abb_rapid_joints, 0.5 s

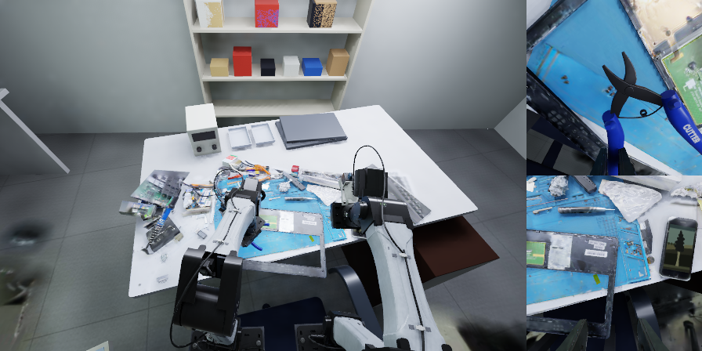R joints -9 69 70 -63 -4 -6, 280 -185 208, 46 -1 -89, -4 -100 -1, 41. L joints -12 92 66 -62 0 -60, 278 88 79, 3 -1 -100, 74 -68 3, 11. Camera -42 64 806, 63 -4 -78, -4 -100 2
T_ROB_R: MoveAbsJ [-9.2,69.4,69.9,-63.2,-3.8,-5.7], vmax, fine, tool0;
T_ROB_R: g_MoveTo 40.6;
T_ROB_L: MoveAbsJ [-11.9,92.3,65.8,-61.6,0.2,-59.9], vmax, fine, tool0;
T_ROB_L: g_MoveTo 10.9;

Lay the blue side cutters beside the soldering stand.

T_ROB_R: MoveAbsJ [-6.3,67.1,54.4,-48.8,-0.9,-1.3], vmax, fine, tool0;
T_ROB_R: g_MoveTo 40.2;
T_ROB_L: MoveAbsJ [5.0,84.9,56.2,-60.1,-0.1,-48.6], vmax, fine, tool0;
T_ROB_L: g_MoveTo 0.0;
